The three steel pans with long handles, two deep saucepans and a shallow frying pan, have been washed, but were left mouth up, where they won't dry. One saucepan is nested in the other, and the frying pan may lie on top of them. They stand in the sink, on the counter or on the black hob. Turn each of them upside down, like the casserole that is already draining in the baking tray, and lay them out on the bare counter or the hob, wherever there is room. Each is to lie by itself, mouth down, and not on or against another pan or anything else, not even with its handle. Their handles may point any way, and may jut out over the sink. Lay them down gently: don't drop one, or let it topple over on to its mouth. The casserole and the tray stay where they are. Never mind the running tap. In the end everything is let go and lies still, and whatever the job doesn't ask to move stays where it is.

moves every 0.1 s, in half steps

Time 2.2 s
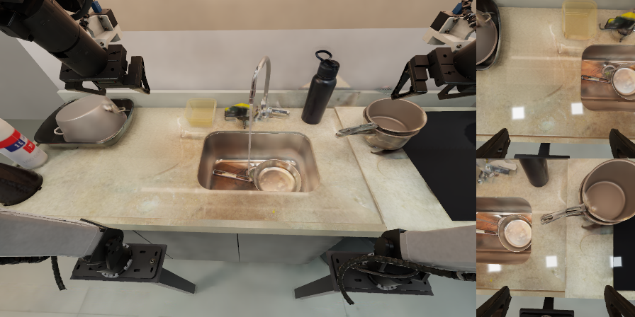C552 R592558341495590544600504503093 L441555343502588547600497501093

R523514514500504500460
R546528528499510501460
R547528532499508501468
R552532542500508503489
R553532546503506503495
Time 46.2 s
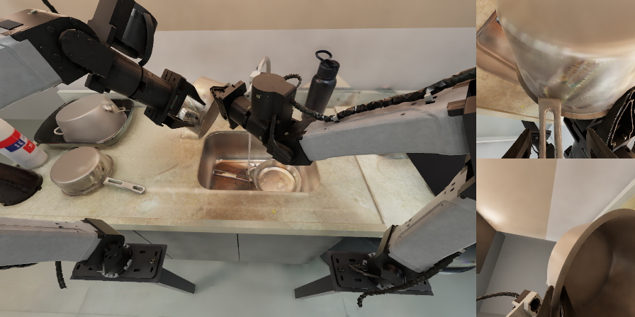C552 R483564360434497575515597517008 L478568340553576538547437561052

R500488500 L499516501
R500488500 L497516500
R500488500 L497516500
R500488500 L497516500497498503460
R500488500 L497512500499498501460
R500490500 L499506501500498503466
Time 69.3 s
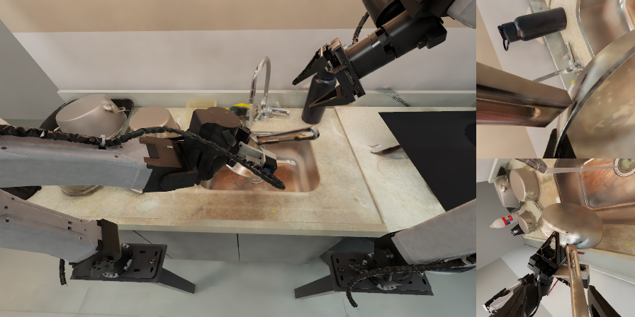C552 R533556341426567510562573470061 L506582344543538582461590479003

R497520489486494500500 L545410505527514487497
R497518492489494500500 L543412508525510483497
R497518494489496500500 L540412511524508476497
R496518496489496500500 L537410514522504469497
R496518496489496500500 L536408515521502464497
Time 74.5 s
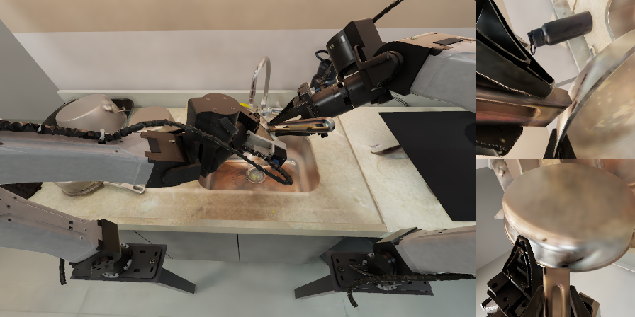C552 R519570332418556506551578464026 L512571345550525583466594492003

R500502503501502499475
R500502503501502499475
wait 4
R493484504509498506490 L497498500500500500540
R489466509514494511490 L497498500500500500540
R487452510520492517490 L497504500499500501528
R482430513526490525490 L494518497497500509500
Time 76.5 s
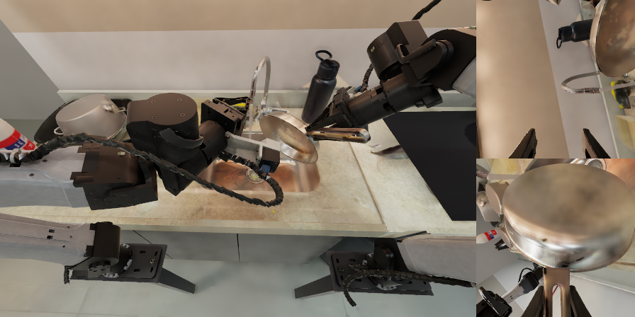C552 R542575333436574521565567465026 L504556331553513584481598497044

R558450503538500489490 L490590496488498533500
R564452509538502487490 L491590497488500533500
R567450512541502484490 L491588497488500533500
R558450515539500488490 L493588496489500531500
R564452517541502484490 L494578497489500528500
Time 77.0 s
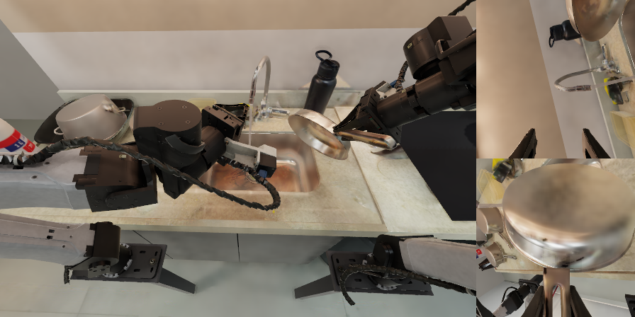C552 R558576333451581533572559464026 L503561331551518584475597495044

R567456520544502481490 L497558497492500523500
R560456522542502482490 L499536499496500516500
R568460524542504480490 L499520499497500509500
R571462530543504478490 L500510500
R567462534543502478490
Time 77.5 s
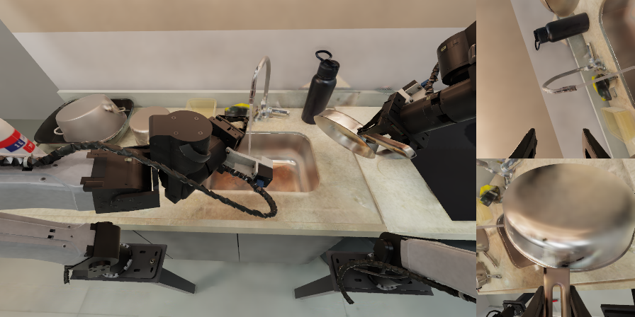C552 R573578333467584542577550460026 L503567330549524584467594492044

R573460540546504472490
R576456545549502469490
R574452550550502471490 L500496500
R583452552550504468490 L500494500
R586450555553504465490 L500496500
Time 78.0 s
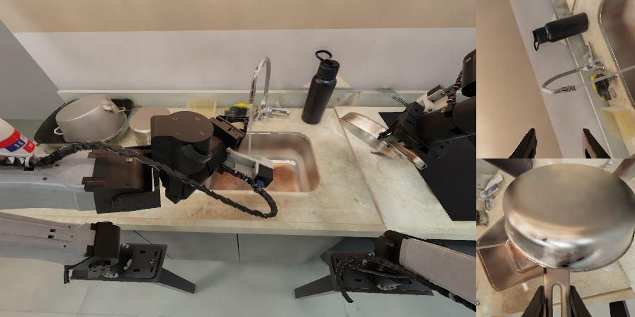C552 R587583333483585550580541456026 L503567331549525584466594492044

R583448555552504464490 L500496500
R587444557552504461490 L500496500
R594440561554504458490 L500496500
R593436562554504458490 L500496500
R599434562554506455490 L500496500
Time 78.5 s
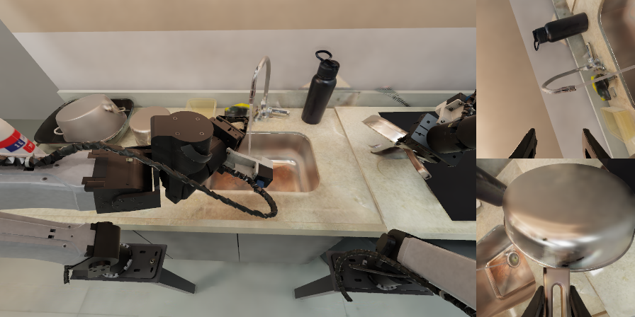C552 R602589335501583556581533451026 L503567331549525584466594492044

R603428563556506451490 L500496500
R601424565556506451490 L500496500
R607420565556506448490 L500496500
R613416567557508444490
R610412567556506445490
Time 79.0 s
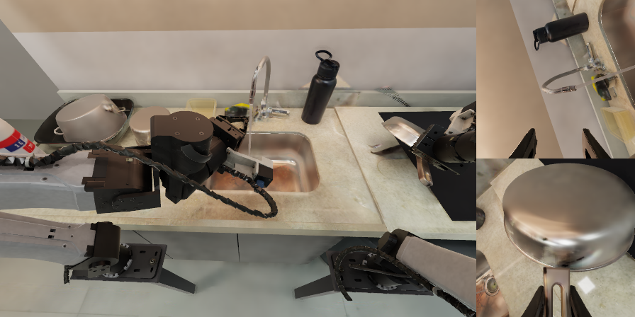C552 R616596336519577561580524445026 L503567331549524584467594492044

R616416567556508443490
R592406564551502450490
R599406562550504445490
R579392560547500451490
R586392561549502450490
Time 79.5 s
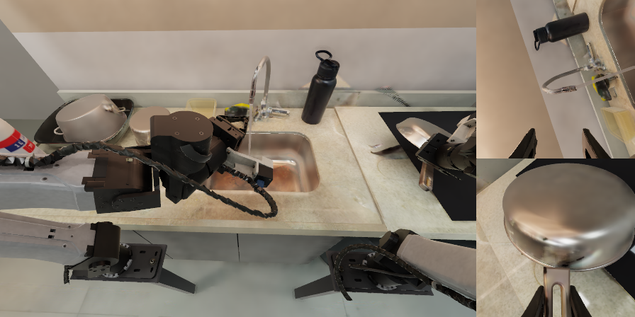C552 R627601338531571563579518441026 L503567331549524584467594492044

R597402558550506445490
R613416559551508441490
R613418556551510441490
R593396554547506445490
R574368555547500448490
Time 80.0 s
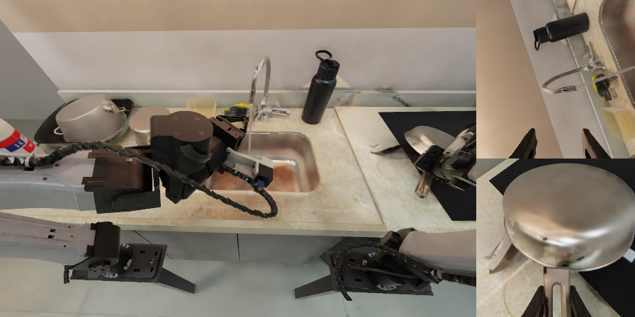C552 R636611339542567562576512436026 L503567331549524584467594492044

R560348558549494450490
R555350558547494454490
R549360550543494458490
R545368546540494461490
R563394547542500457490
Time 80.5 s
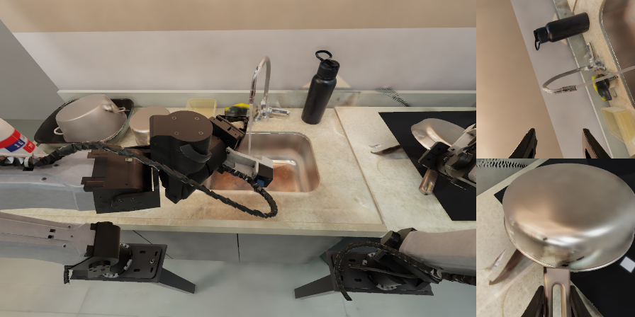C552 R639607341546560566577511437026 L503567331549524584467594492044

R579420548543504453490
R576436545540506455490
R559478532533504463490
R537508519526504470490
R526498517524502473490
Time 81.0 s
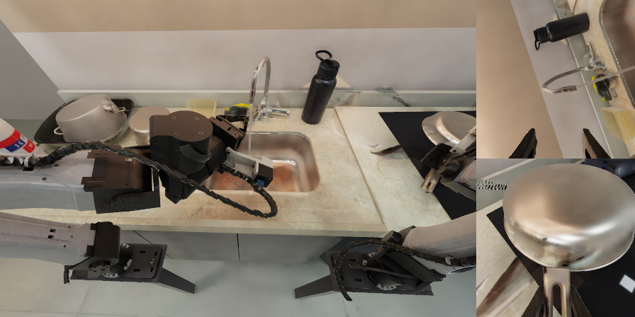C552 R648609345553548570576508436026 L503567331549524584467594492044

R521494515522502477490
R522480518525502474490
R524472521526502473490
R520474517525502474490
R507492504514502486490
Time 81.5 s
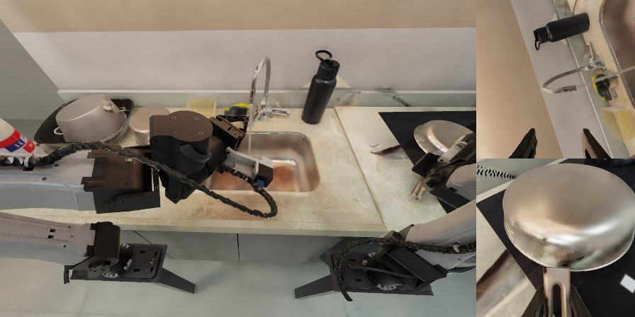C552 R648620345553548569576508436026 L503567331549524584467594492044

R497508494506502494490
R490522487499502501490
R484536482494502506490
R487528485497502506537
R491516489500502503537
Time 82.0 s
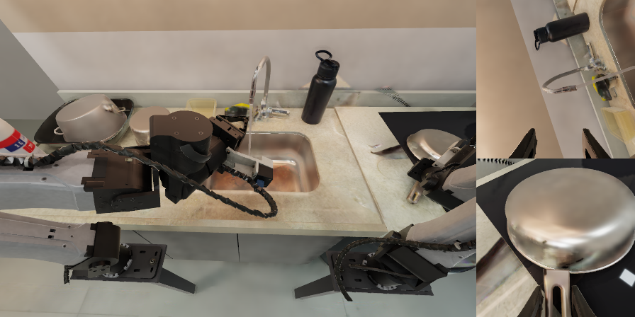C552 R647623344553550569576508436045 L503567331549524584467594492044

R494510492501502501531
R484534482492502509500
R481548476487502513500
R478554473485502516500
R477554475485502516500
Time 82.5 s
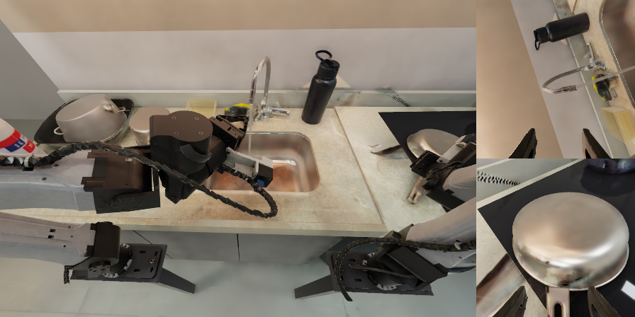C552 R649619346555544571577507436062 L503567331549524584467594492044

R474524469486502514500
R473486468489502514500
R478460476494502509500
R487436485
R488448486493500507500
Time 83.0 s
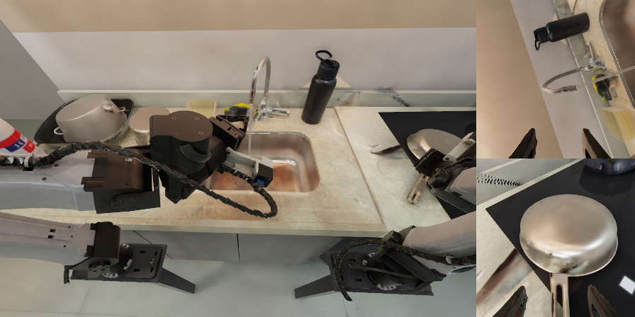C552 R645612342554547570576507436062 L503567331549524584467594492044

R491452489490500510500
R494450492492500509500
R496462493493500510500
R494476492492500509500
R496482493493502507500
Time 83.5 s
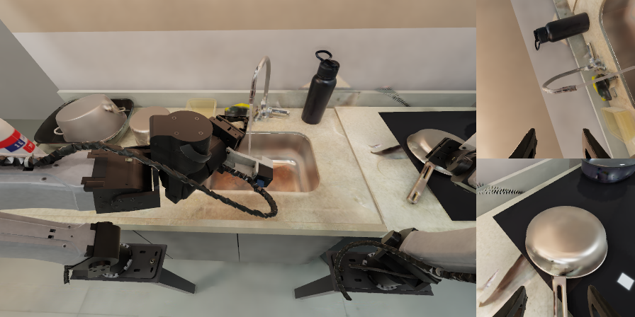C552 R645602341553549569576508435062 L503567331549524584467594492044

R496480496494500506500
R499476499
R499472501
R500472503
R501472501
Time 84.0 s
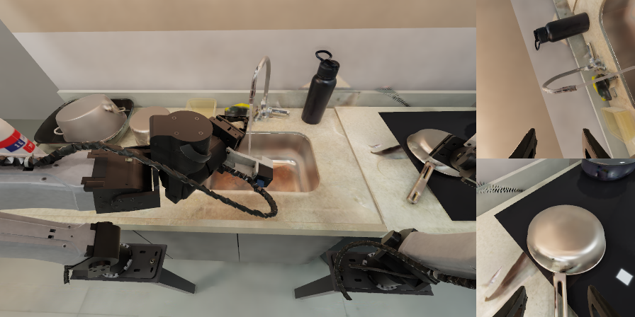C552 R644600340552552567576508435062 L503567331549524584467594492044

R503472503
R503476503
R503480503
R503484503
R503484503
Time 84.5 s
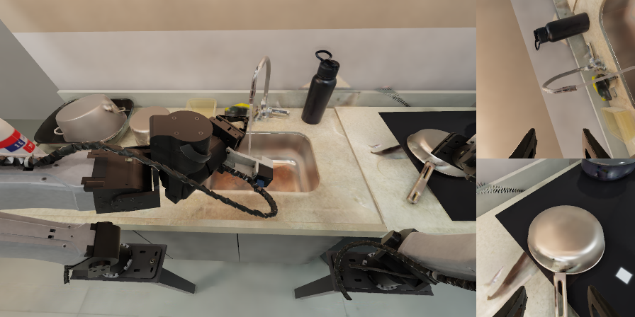C552 R644598340552553567576508435062 L503567331549524584467594492044

R503484503
R503488503
R501496501
hold
hold
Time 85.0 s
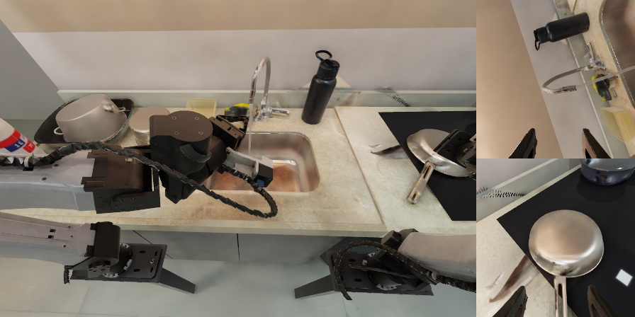C552 R645596340553552568576508435062 L503567331549524584467594492044

hold
hold
hold
hold
hold
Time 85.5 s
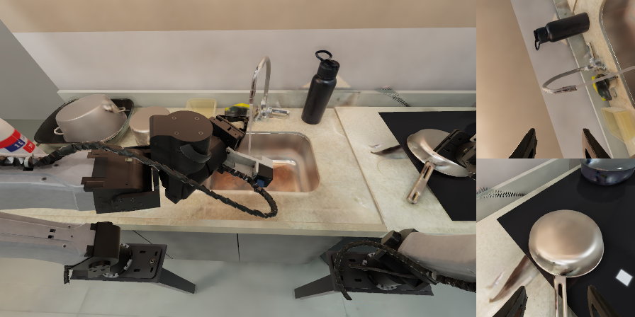C552 R645596340553552568576508435062 L503567331549524584467594492044

hold
hold
hold
hold
hold
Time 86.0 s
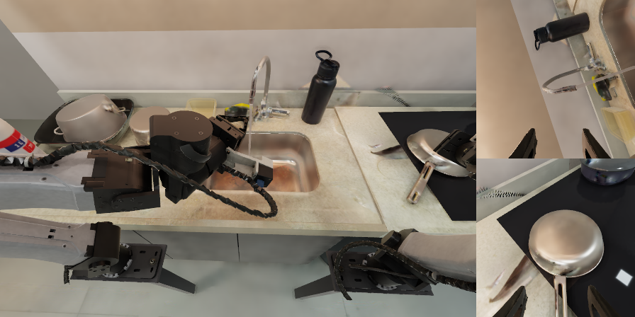C552 R645596340553552568576508435062 L503567331549524584467594492044

done
